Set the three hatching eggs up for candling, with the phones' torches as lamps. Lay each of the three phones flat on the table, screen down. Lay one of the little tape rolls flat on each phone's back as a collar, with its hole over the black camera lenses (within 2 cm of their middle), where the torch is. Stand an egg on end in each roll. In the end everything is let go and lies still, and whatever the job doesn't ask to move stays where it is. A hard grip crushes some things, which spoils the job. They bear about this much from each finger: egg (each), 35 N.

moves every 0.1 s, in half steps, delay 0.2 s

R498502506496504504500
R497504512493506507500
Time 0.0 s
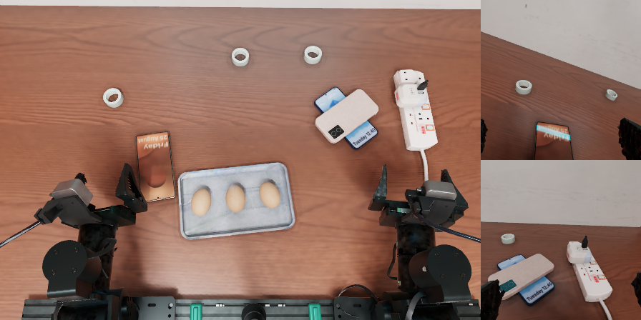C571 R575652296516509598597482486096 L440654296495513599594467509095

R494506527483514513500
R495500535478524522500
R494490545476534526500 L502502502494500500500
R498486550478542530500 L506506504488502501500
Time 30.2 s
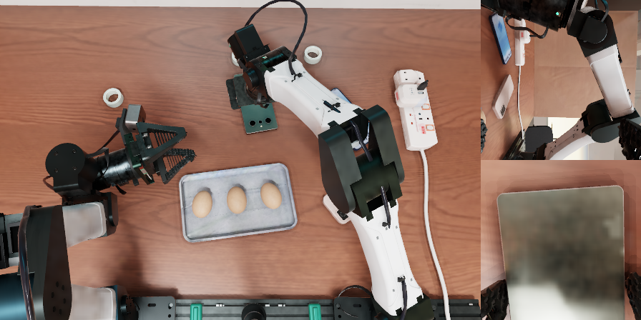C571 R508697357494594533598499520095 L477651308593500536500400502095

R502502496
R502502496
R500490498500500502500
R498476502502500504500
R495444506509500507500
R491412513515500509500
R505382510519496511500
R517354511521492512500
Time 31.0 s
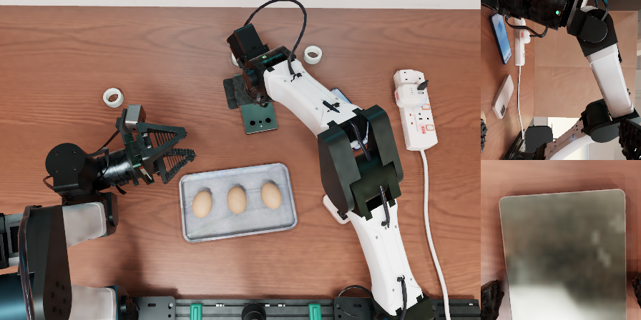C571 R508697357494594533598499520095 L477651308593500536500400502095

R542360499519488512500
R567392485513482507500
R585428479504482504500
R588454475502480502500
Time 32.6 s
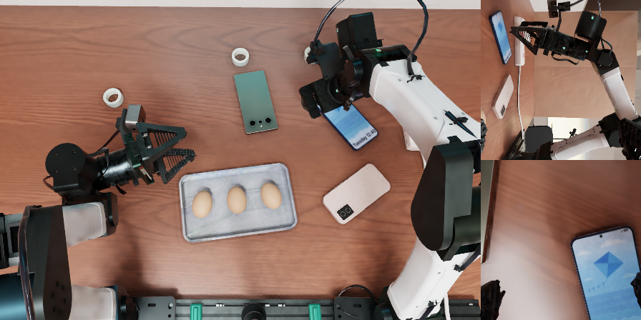C571 R549679345485595528589501545095 L477651308593500536500400502095

R544478472506478504500
R546480472504480504500
R542480475504484504500
R532476477506484504500
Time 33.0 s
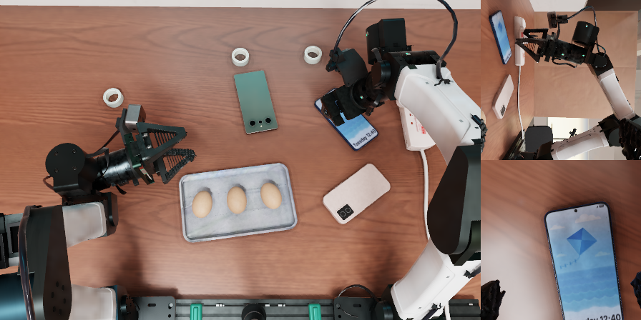C571 R558680342484595526586500552095 L477651308593500536500400502095

R522476480506486504500
R519476482506488504500
R515476485506490504500
R515478485506492505500
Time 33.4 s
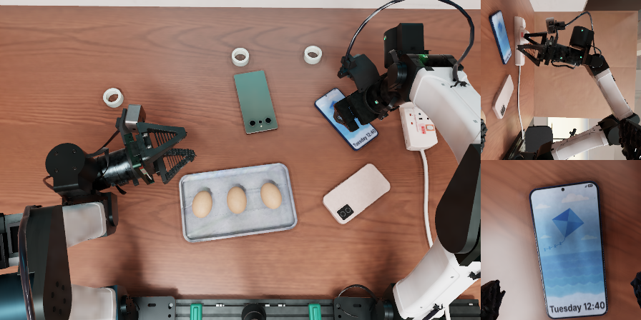C571 R563681340483595524583500556095 L477651308593500536500400502095

R517478485506492505500
R517480485506492505500
R513478485506494504500
R507476487506494504500
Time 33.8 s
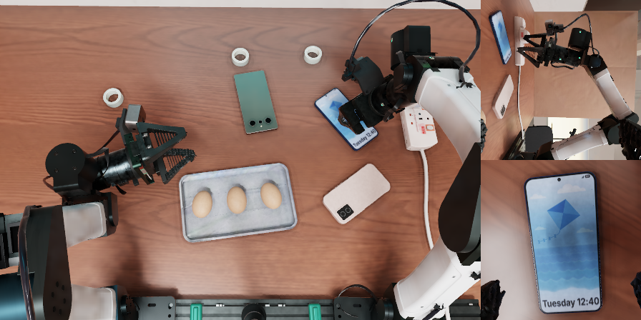C571 R566682339482596523581501558095 L477651308593500536500400502095

R503474490508496505500
R503472492508496505500
R503472492508498505500
R502472494508498505500
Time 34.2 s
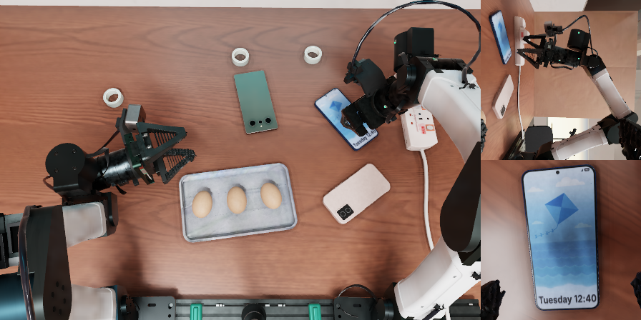C571 R566682338482596523581501559095 L477651308593500536500400502095

R502472494508498505500
R502474498508498503500
R500486498
R498496498
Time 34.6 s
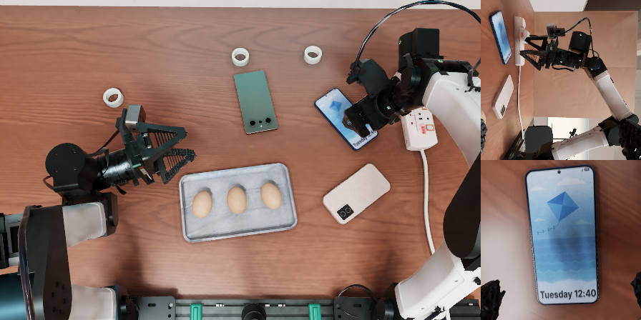C571 R567679337481595525580500560095 L477651308593500536500400502095

hold
hold
hold
R500514502 L511500515
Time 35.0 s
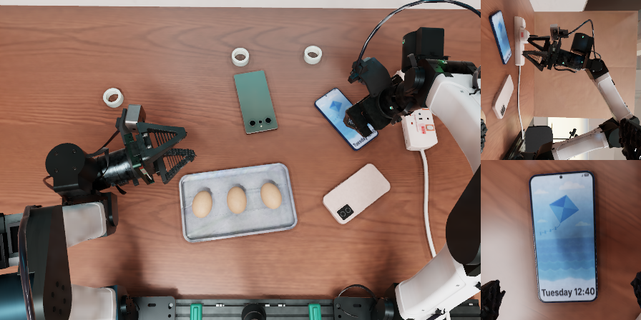C571 R566678337480594526580501560095 L477651308593500536500400502095

R502526502 L520500528
R502542500 L536496551
R502556498 L548488572506498502500
R502568496492502501500 L553484586508496501500
R501576492490502501500 L553484582510496501500
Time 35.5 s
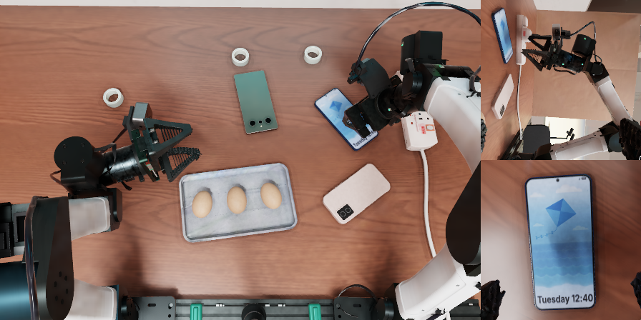C571 R566681338480593530580498560095 L482653312594501535499400506095

R501576490488502501500 L550486574508494501500
R501566488488502501500 L545486561508494501500
R501556492490502501500 L538486553508496501500
R501550492492502501500 L532486546508496501500
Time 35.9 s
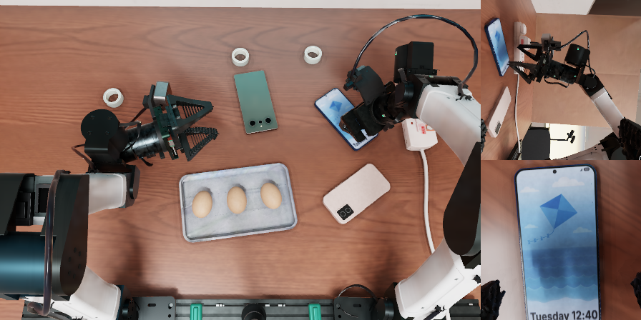C571 R567688338480593529580498560095 L490653322594502535500400506095

R501544490490502501500 L525486538508496501500
R499542490490502501500 L523486530508498501500
R499540490490502501500 L522486526508498501500
R501540492492502501500 L524486524508500501500
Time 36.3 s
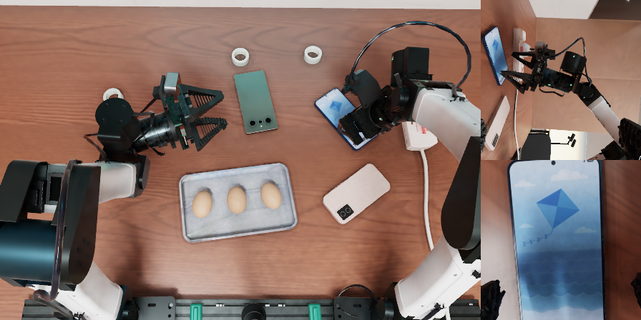C571 R567691339480593529580498560095 L493653327593502536500400505095

R499540490490502501500 L524486524508500501500
R499540490490502501500 L524486524508500499500
R499540490490502501500 L522486524508500499500
R501536490492502501500 L518486519506500500500
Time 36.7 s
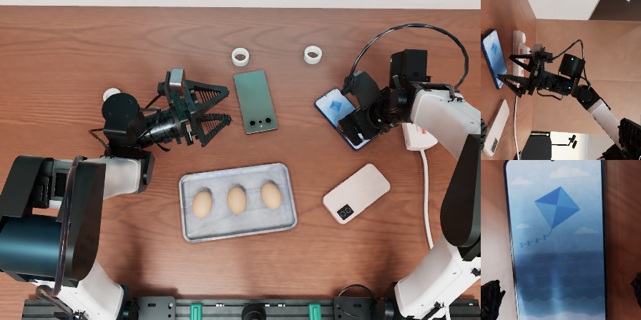C571 R567693339480593529580498560095 L495653329593502536500400505095

R499534490492502501500 L515482517508500499500
R499532490490500501500 L513482513508500499500
R499528492490502501500 L511482513506500500500
R499528492492502501500 L511482511506500500500
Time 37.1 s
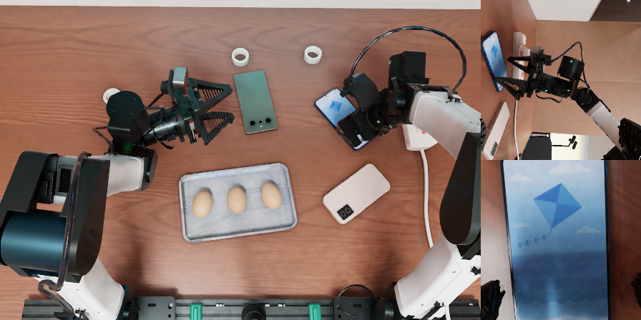C571 R567694338480593530580498560095 L496653330593502537500400505095

R499526492492502501500 L511482511506500500500
R500522494494500500500 L509486509
R500512496 L504492506
R500504500 L502496504
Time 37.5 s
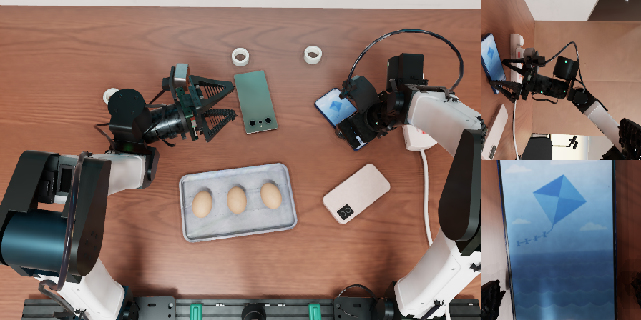C571 R567697337480594527580500560095 L497652331593501537500400503095

R500502500
hold
hold
hold
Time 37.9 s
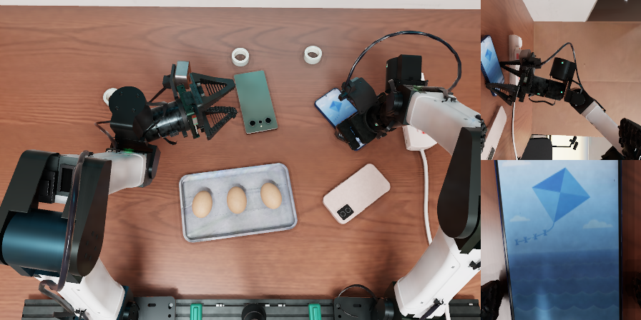C571 R567697337480594526580500560095 L497651331593501537500400503095

R500502500498500500495
R500502500498500500495
R500502500500500500490
R500502500500500500490
R500502500498500500490
R500502498498500500490
